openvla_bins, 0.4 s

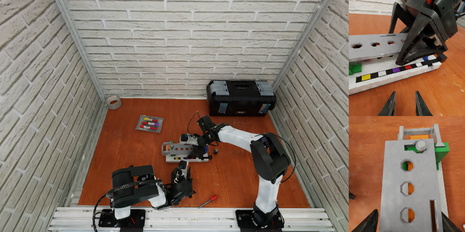R 77 185 920, -63 53 57, -3 -75 66, 74. L 64 267 868, 37 -46 81, 93 18 -32, 26. Camera 895, 1 -62 -78

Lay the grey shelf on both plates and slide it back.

127 122 133 128 127 127 198 128 128 128 128 128 128 71
